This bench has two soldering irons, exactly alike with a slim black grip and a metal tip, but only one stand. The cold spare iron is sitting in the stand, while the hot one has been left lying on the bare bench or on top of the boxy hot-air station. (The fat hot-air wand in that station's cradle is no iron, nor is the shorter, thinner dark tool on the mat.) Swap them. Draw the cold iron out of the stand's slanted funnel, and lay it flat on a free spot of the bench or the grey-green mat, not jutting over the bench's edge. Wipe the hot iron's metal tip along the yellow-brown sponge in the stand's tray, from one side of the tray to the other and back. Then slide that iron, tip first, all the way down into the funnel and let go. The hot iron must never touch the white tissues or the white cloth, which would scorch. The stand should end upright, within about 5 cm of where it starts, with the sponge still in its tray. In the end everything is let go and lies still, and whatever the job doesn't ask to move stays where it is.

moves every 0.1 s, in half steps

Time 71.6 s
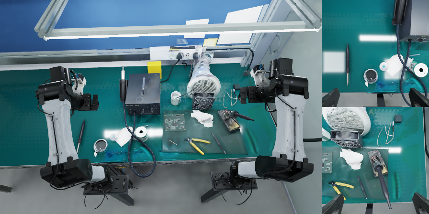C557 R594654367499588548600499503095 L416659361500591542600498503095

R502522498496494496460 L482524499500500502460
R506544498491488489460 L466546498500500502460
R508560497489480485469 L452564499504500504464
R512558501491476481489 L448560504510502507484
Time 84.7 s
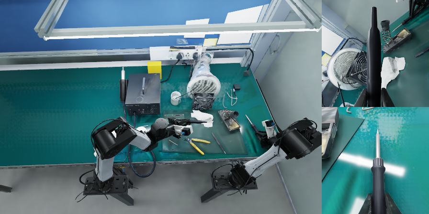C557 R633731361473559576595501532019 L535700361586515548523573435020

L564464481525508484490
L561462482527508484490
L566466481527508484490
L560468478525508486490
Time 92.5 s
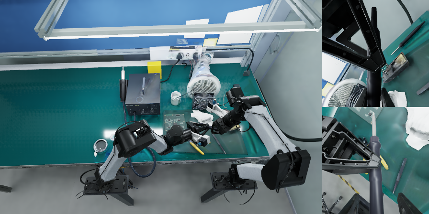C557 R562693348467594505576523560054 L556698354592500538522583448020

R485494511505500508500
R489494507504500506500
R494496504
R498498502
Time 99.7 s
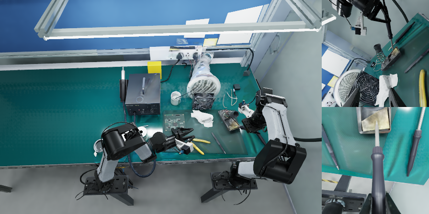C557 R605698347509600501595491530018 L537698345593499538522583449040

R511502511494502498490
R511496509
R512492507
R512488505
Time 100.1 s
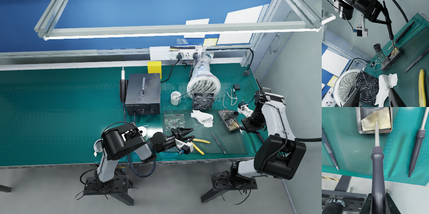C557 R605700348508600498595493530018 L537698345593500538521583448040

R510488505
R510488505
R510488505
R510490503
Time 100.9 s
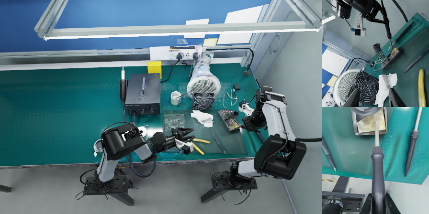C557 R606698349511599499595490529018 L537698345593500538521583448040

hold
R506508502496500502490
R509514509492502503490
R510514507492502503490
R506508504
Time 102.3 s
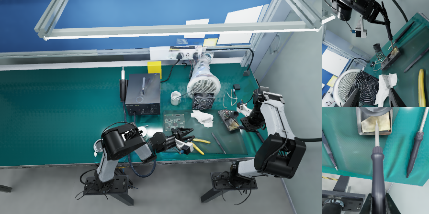C557 R604699349510599498594491532018 L537698345593500538521583448040

R476506478500490502490
R477506480500490500490
R479506480500490500490
R485508485498492502490
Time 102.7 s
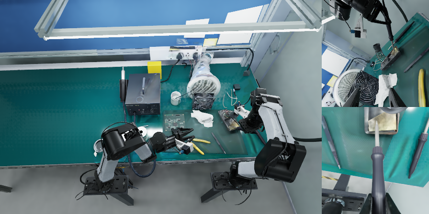C557 R602699347511599499593490536018 L537698345593500538521583448040

R491508489
R497508492496498502490
R500508494496500502490
R506508496496504504490
R512506501496506504490
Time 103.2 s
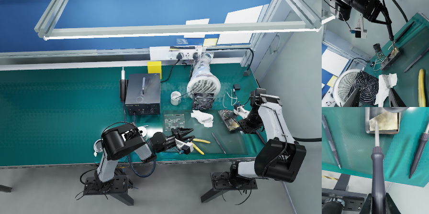C557 R602700347510599498593491535018 L537698345593500538521583448040

R518504505496508502490
R522502508498508502490
R522502506498508502490
R524502506498508502490
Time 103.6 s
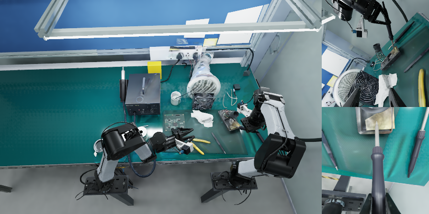C557 R605700349509600497595492530018 L537698345593500538521583448040

R522502508498508500490
R520502507498506500490
R518502507498506500490
R518500505
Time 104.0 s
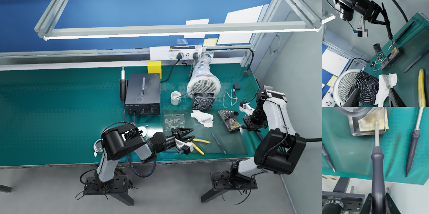C557 R608700350509600496596493527018 L537698345593500538521583448040

R514502503
R508502501
R503492488504502498490
R501482480510502497490
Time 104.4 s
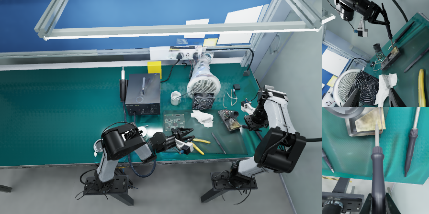C557 R609699350509600496597492525018 L537698345593500538521583448040

R502466476519504493490
R502454474525504490490
R492440469529500486490
R483432463529496484490
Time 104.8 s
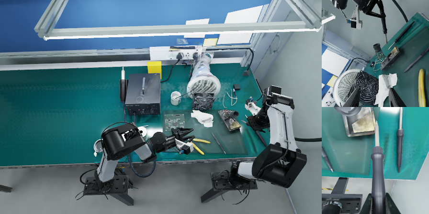C557 R609690347515598510596483521018 L537698345593500538521583448040

R469430458529492484490
R461430455529490486490
R459442463525488492490
R462450471520488495490
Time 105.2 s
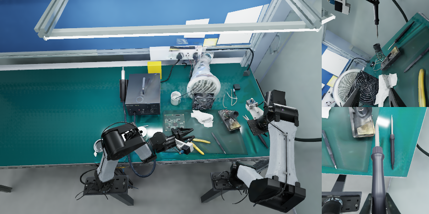C557 R604679341521594527593472523018 L537698345593500538521583448040

R474472492510492499490
R483490507502494500490
R493502516496496502490
R497504518496496502490
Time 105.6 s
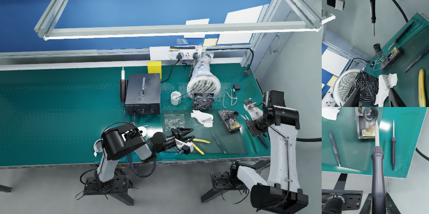C557 R601677341520594528593473526018 L537698345593500538521583448040

R496504522496496500490
R494504522498494500490
R495498518
R499494512
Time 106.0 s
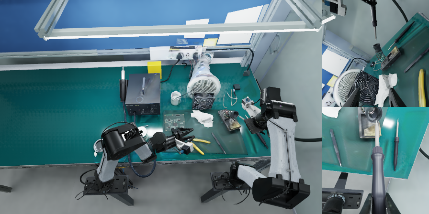C557 R601678343518595524592475529018 L537698345593500538521583448040

R499494510
R499494510
R499494510
R499494510
R499496510
R499496508
R500496506
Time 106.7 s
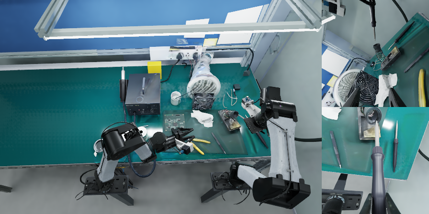C557 R601678343519595525592474529018 L537698345593500538521583448040

R500498504
hold
hold
hold
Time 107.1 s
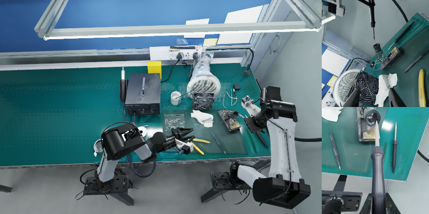C557 R601678344519595527592474529018 L537698345593500538521583448040

hold
hold
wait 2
R501510510490500503490
R500520524482498505490
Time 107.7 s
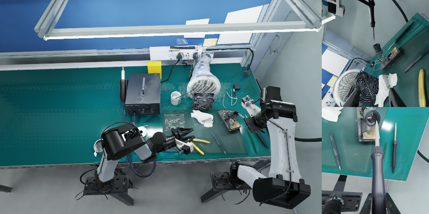C557 R601678345519595526592474529018 L537698345593500538521583448040

R499528536478496504490
R497532540475494506490
R499532542476496504490
R501520546482496505490
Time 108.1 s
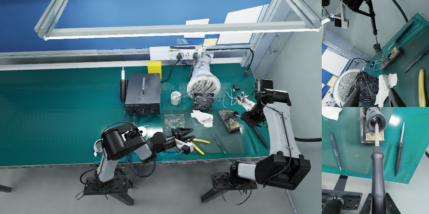C557 R601683352515598514592481535018 L537698345593500538521583448040

R499524548482496503490
R499528544480496505490
R498522528484496503490
R498522522486498503490
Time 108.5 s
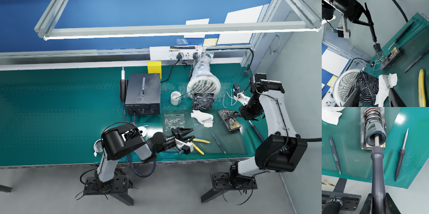C557 R600686359513599506591485538018 L537698345593500538521583448040

R499520518488498501490
R501522520488498501490
R501520514488500501490
R501516510490500501490
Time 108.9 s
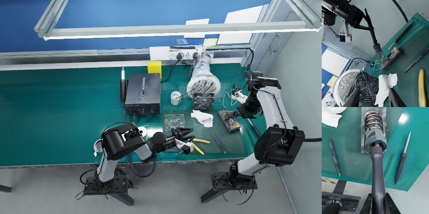C557 R600689362513599503591487540018 L537698345593500538521583448040

R501514508490500501490
R499518510490500501490
R499522514488498501490
R499526516488498501490
